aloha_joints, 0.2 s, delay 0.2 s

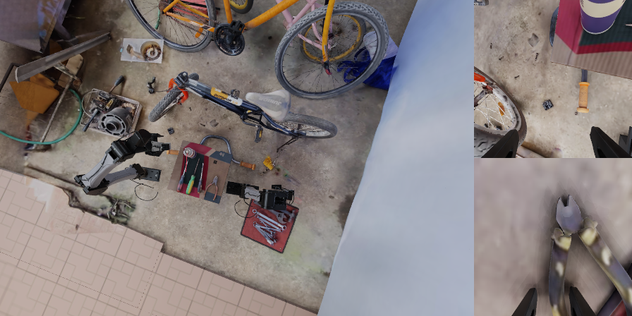R joints -87 110 26 8 -1 -8, 22 -582 14, 4 -23 -97, -98 -18 0, 34. L joints -40 66 78 -72 4 44, 194 155 374, 32 -36 -88, -95 -13 -29, 72. Camera 99 -269 1445, 8 1 -100, 17 -99 1
[-0.703, 1.156, 1.358, -1.263, 0.078, 0.776, 0.78, -1.517, 1.914, 0.459, 0.137, -0.018, -0.138, 0.37]

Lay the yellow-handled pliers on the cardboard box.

[-0.703, 1.156, 1.358, -1.263, 0.078, 0.776, 0.79, -1.528, 1.901, 0.476, 0.112, -0.031, -0.155, 0.00]
